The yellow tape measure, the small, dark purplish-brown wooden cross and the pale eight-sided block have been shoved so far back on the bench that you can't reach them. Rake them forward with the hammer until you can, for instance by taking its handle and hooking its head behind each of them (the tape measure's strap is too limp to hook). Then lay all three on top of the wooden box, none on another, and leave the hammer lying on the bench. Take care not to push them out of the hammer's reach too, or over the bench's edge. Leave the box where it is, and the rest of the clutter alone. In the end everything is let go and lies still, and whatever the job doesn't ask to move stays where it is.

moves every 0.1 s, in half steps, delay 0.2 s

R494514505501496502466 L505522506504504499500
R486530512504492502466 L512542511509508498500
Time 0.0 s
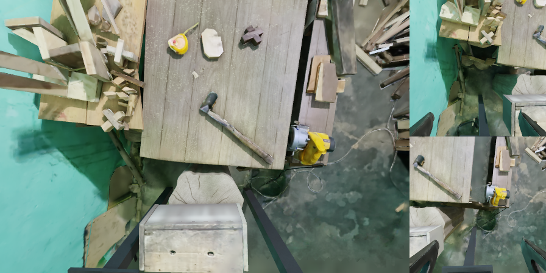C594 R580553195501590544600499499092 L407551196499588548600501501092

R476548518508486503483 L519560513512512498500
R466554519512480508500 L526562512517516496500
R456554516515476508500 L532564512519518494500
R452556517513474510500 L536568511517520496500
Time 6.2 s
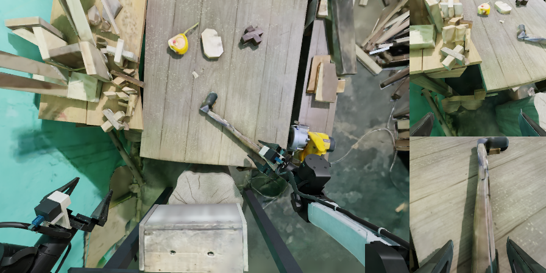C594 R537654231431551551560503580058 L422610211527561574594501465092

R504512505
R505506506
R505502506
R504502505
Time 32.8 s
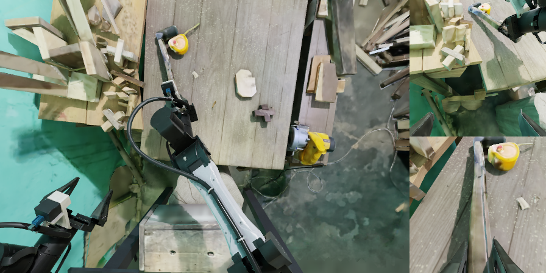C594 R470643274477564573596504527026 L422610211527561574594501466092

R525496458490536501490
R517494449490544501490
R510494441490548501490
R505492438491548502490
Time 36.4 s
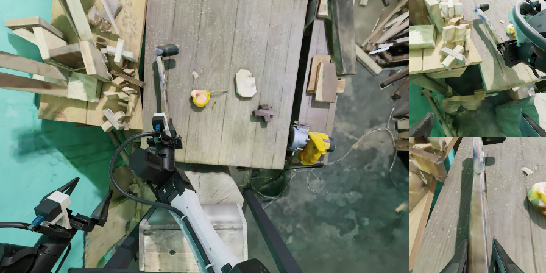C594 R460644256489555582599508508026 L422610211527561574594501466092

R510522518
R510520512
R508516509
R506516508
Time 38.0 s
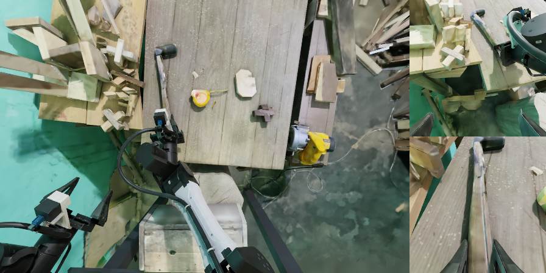C594 R461649259486554583599507512026 L422610211527561574594501466092

R500506497
R500504497
R500504497
R500504497
R500504497
R500504497
R500504497
R500504497
R500504497502500499540 L500500500500500500495
R502504499502500499540 L500500500500500500495
R502508496497498497540
R505524488492496494529
R502524487493496495522
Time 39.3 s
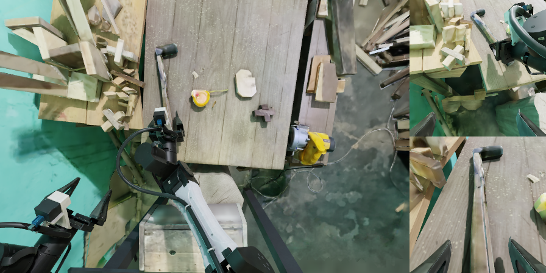C594 R461647261487551585599508510066 L422610211527561574594501466087

R501520489495496497509
R502520490495496497500
R502518490495496497500
R501518492495496497500
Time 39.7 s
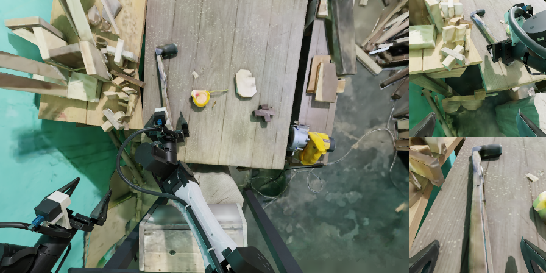C594 R461647261487551585599507510091 L422610211527561574594501466087

R503502495493498498500 L513506512500504500500
R504482499493500498500 L526512525498508501500
R503458503494502500500 L545520540498514501500
R498428510498504504500 L552518555500516503500
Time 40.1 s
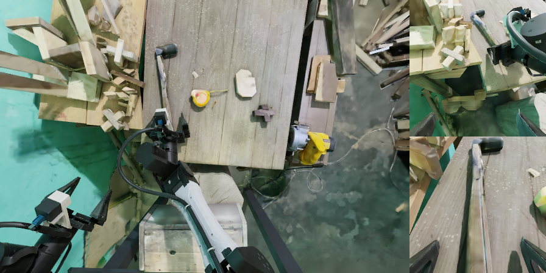C594 R462651259488556582599504512091 L424611211528562573593501463087

R514416520498504507500 L556514565503516503500
R529408533502502512500 L559516566501516504500
R550414544500502513500 L559518566501518504500
R567430548498502510500 L559518566501518504500
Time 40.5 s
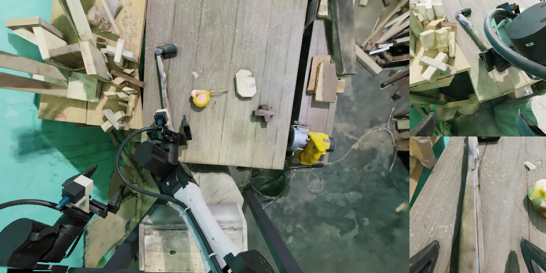C594 R464649258491561579599501512091 L432615218534563570589501455087

R570446545497498508500 L559520566503518503500
R568458539495496507500 L560520564503518503500
R561458537495494507500 L562520563503520503500
R559454539497494505500 L562520563503520503500
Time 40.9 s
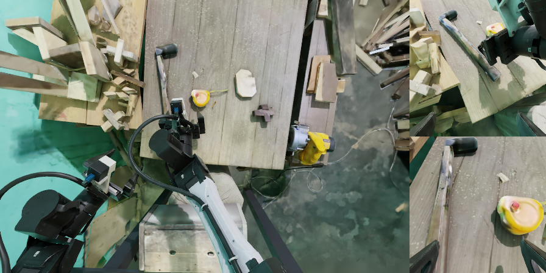C594 R477644264491564576600503509091 L442620228540564565584502446087

R559452539497492505500 L564522563501522504500
R562454539497492505500 L568526558500524503500
R564458538495492504500 L569528557500524503500
R565462536495494504500 L569528554500524503500
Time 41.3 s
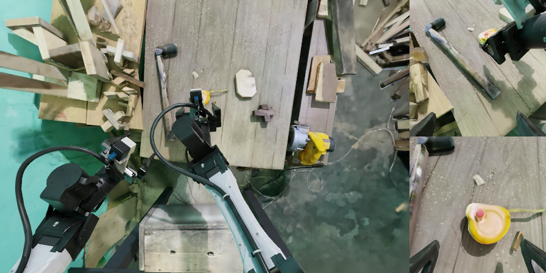C594 R489645269491569572599503510091 L451623238545565561579504438087

R564466535495494504500 L569528554500524503500
R564466535495492504500 L569528554500524503500
R564466535495492504500 L569530554498526501500
R563464541497492505500 L571530552498526501500
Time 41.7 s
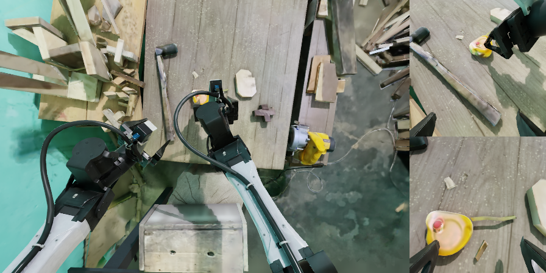C594 R502646273491574567599503510091 L461628248550566556571505430087

R563466543498494504500 L571530552501526502500
R561462550501492504500 L573530551501526502500
R557466551501492504500 L573532551500526500500
R555480545498492504500 L570532548500524500500
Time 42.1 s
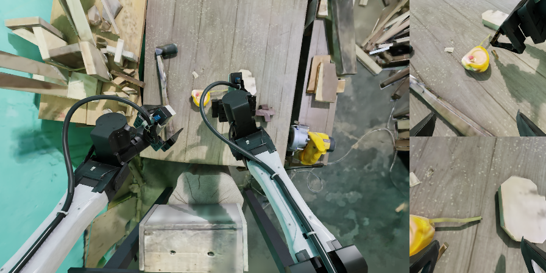C594 R517647277490579561599504511091 L473633259556568548562505422087

R537490534501494504500 L551524532500518500500
R528508524500494503500 L545522525500518500500
R521520516496494501500 L541520523500516500500
R519518516496494501500 L542520525502516499500
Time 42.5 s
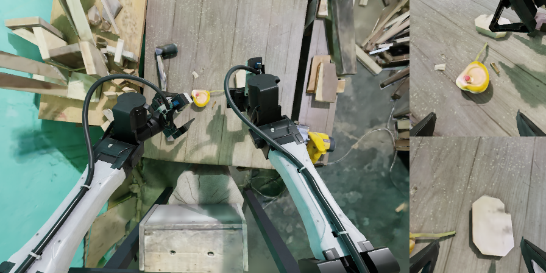C594 R526643282489579561599505512091 L480636265559569543555505417087

R518512518 L538524517500514500500
R516506518 L531522508499512498500
R509504513 L528520505499510498500
R501506510 L525518505497510500500
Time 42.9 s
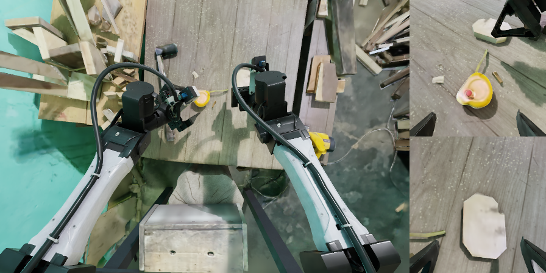C594 R530645283488580558599505514091 L485638270561569540550506414087

R499506508 L525518505497510500500
R499506508 L525518505499510498500
R499506508 L525520505499510498500
R500506506 L524522503497508500500
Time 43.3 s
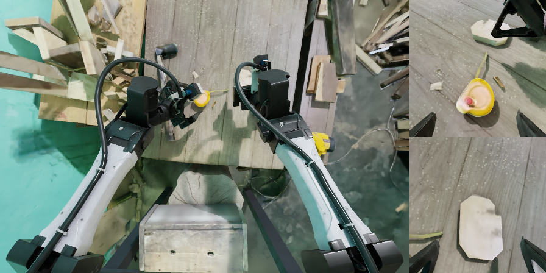C594 R530645284487580558599505515091 L487638272561569539548506412087

R501504504 L520520499497508500500
R501500504 L517518496499506498500
R501498504 L513514494499506498500
L513514494497506497500
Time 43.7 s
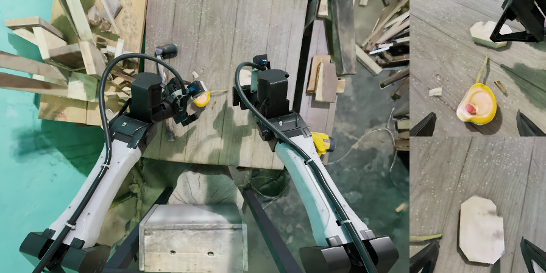C594 R530646284487580558599505515091 L488639273562569537547506412087

L513514494
L512516492
L509516492
L508510494
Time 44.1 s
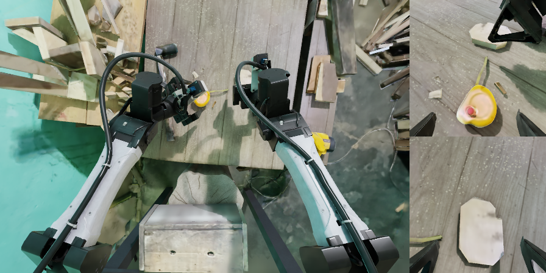C594 R530646285487580559599506515091 L489640274563569537545506411087

L505502496
hold
L500496503
L498496501
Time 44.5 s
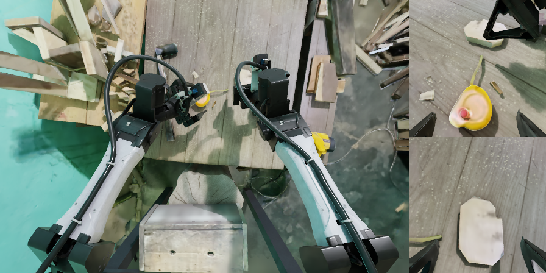C594 R530646285487580559599506515091 L490641272564569535544505410087

hold
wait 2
R499510511 L498504504500484503504
R497520524 L499508508498470504500
R495536522 L497516508494454508500
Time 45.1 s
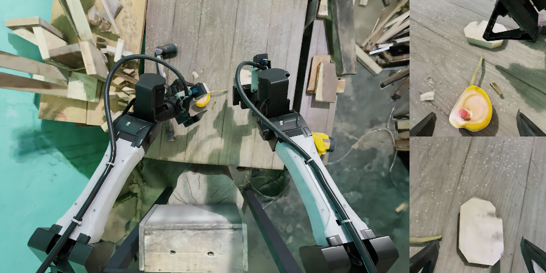C594 R530646285487580559599506515091 L490641273564568536544505410088

R497546515498502501500 L496506511494446508500
R500546506 L493494519495440507500
R500540503 L487482524498436507500
R500522503 L484484527500436506500
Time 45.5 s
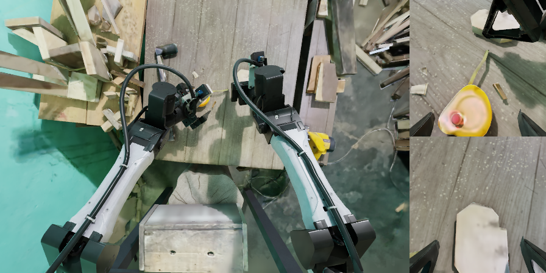C594 R529652288487580558599506515091 L492648272554572543558505419090

R498504507 L482488526500442506500
R500498506 L483488523503454503500
R500498506 L483492523504466502500
R498498504 L483496520504478502500
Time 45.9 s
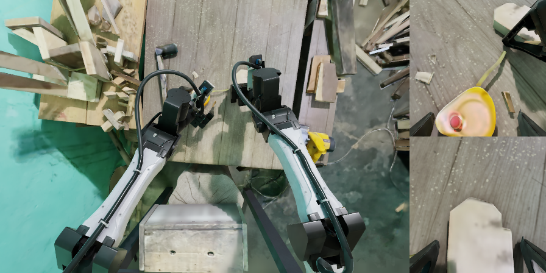C594 R529656288487581557599506515091 L492650274538575554577506437090

R498498504 L486502517504484502500
L490506516506488500500
L492514512504490502500
L492520509501492502500
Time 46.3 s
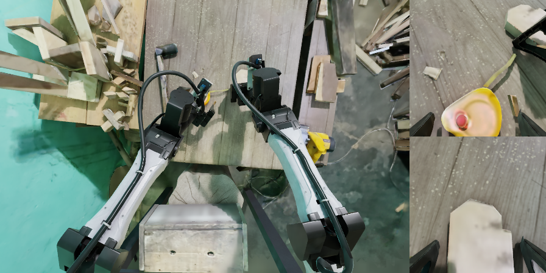C594 R529656288487580558599506515091 L491650275535575556581506442090

L492516506501492502500
L494508508503492500500
L494502508503492500500
L494502508503494500500
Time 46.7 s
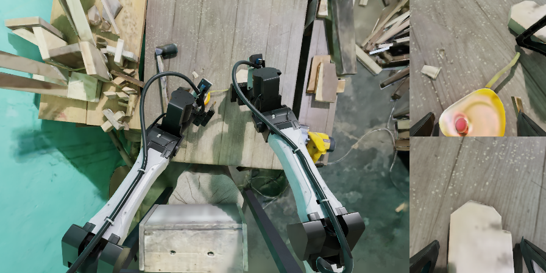C594 R529656289487580558599506514091 L491652275534575557581507442090

L492504506501494502500
L492504506501494502500
L492504506501494502500
L495502504
L498498504
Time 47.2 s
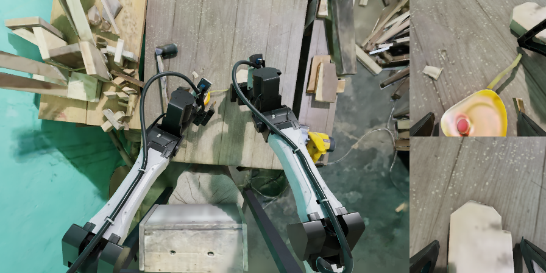C594 R529656289487580558599506514091 L490652276533575557582507443090

L500498503
hold
hold
hold
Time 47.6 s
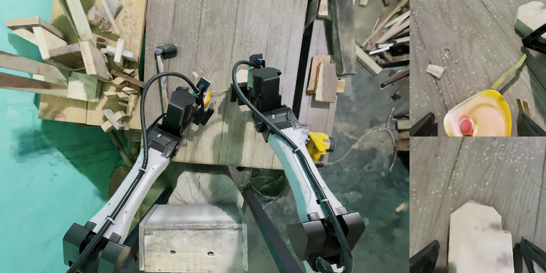C594 R529656289487580558599506514091 L490652276532575558583508445090

hold
R502502499500500500460 L500500500500500500460
R502502499500500500460 L500500500500500500460
R500502497500500500460 L500500500500500500460
R502504496500500500460 L500500500500500500460
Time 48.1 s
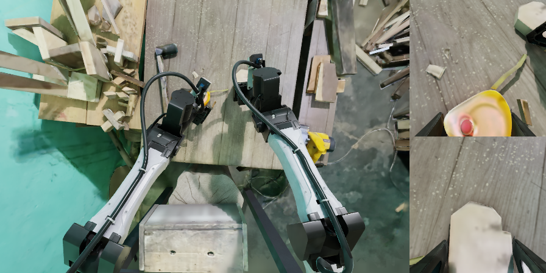C594 R529655289487580559599506514066 L490652276532575558583508445065

R502504496499500498460 L500500500500500500460
R502504493497500500460 L500500500500500500460
R500480494 L501478502
R502458496 L501454502
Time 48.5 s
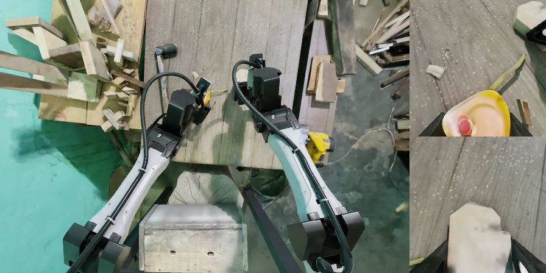C594 R529655289486579560599506514066 L490652276532575558583508445065

R498432486 L499430493502498499490
R494404481 L497404484
R490398464 L490396461503494497490
R485392458511502501490 L490388448506492495490
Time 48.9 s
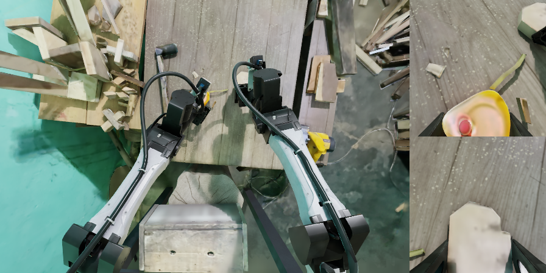C594 R530655286487582556599506514066 L489652275531576557583507445065

R482390455515504503490 L490388442510490494490
R473394450517502501490 L488396437510490494490
R472402445516504500490 L484408432508488494490
R476408444513504500490 L479418429506488495490
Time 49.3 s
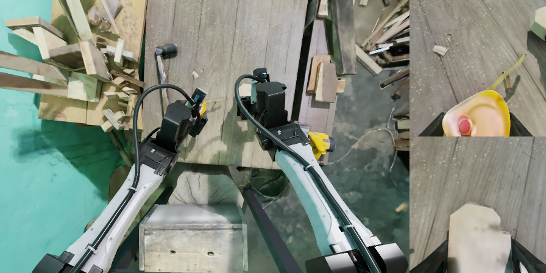C594 R530650274488584553599506513066 L487645265529577557585507448065

R480410446513506500490 L477420430508486494490
R480410449516506500490 L477420430509486495490
R480410449516506500490 L479420429509486495490
R480412446516506500490 L479422429509488495490
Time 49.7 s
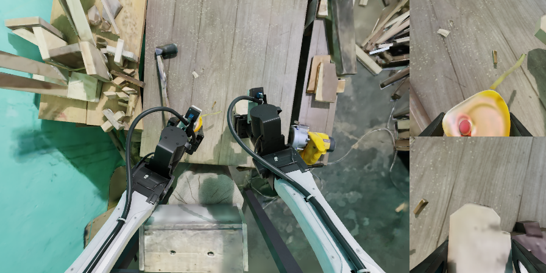C594 R527644260488584553599506513066 L484640252527577559588506452065

R480414446516506500490 L477424427508486494490
R481418447516506500490 L475428427508486494490
R481420447516506500490 L473432426508486494490
R482422445516508500490 L473434426509486495490
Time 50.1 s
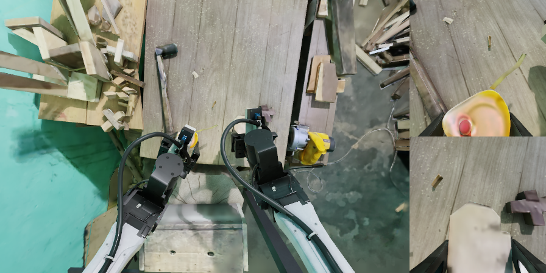C594 R525638244490584553599504512066 L480633237524576560590506457065

R482422445517508501490 L472438424509486495490
R482424445515508503490 L472440424509486495490
R483426446515508503490 L470444425508484494490
R485428445514508501490 L469448424506484495490
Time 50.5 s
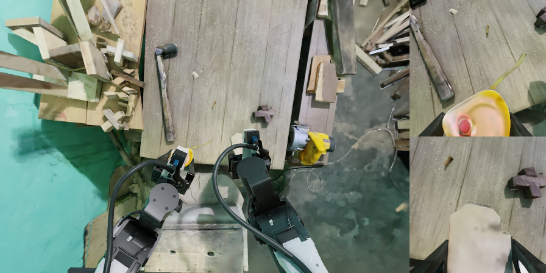C594 R523634232491584553599503512066 L477628226522576562592506461065

R483432441514508501490 L468452422506484495490
R485434439513508500490 L465456419506484495490
R487438438513508500490 L464462418505484496490
R488440437513510502490 L461466417503482497490
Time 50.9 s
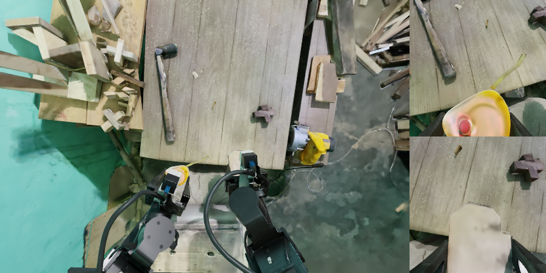C594 R520628219492584554599502511066 L475623214520574564594504466065

R488442437513510502490 L460468419505482496490
R488444437513510502490 L460470419506482498490
R487446438513510502490 L458472420506482498490
R488448437514512504490 L458474420506482498490
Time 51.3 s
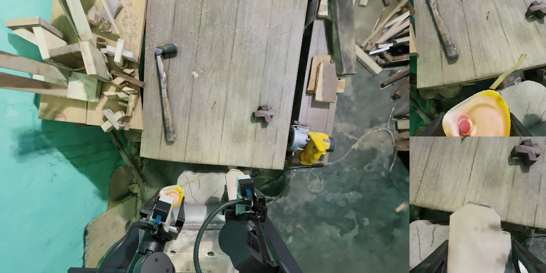C594 R518624205493584554599501511066 L472619200517574565595504470065

R488448437514512504490 L456474424506480495490
R488450437514512504490 L456476424506478495490
R487450438515514505490 L456478424506478495490
R488454437515514505490 L455478425508478494490
